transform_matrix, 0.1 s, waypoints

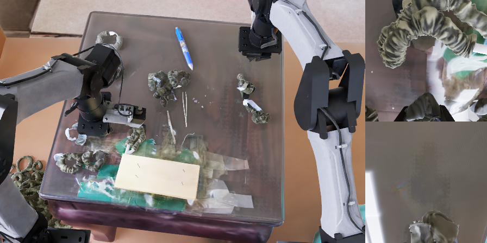R 500 -162 41, 13 1 -99, -1 -100 -1, 14. L 281 212 25, 1 1 -100, -100 -4 -1, 32. Camera -88 -7 843, 44 3 -90, 5 -100 0
right matrix: 0.992 -0.008 0.129 0.500 -0.009 -1.000 0.008 -0.162 0.129 -0.009 -0.992 0.041; gripper: 0.014
left matrix: 0.041 -0.999 0.011 0.281 -0.999 -0.041 0.007 0.212 -0.007 -0.012 -1.000 0.025; gripper: 0.032

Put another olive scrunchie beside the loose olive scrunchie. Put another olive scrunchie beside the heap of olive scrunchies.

right matrix: 0.993 0.005 0.115 0.501 0.005 -1.000 0.008 -0.167 0.115 -0.007 -0.993 0.028; gripper: 0.052
left matrix: 0.058 -0.998 -0.006 0.275 -0.998 -0.058 0.011 0.216 -0.011 0.005 -1.000 0.015; gripper: 0.054
